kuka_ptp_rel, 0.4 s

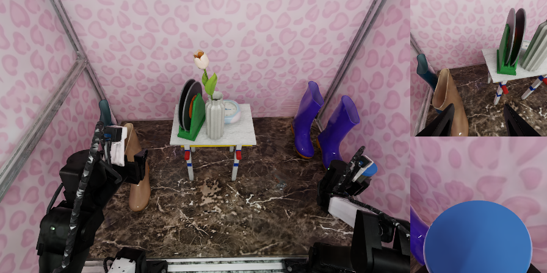R joints -14 75 23 36 50 12, 283 -510 168, 40 -89 -19, -91 -42 3, 69. L joints -11 44 77 -52 1 0, 230 255 415, 92 -20 -34, -21 -98 0, 63. Camera -119 55 892, 64 1 -77, -1 -100 -2

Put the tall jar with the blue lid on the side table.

R: PTP_REL {A1 -0.20, A2 0.07, A3 -0.16, A4 0.46, A5 -0.18, A6 -0.16}
R: GRIP(54.4)
L: GRIP(64.1)
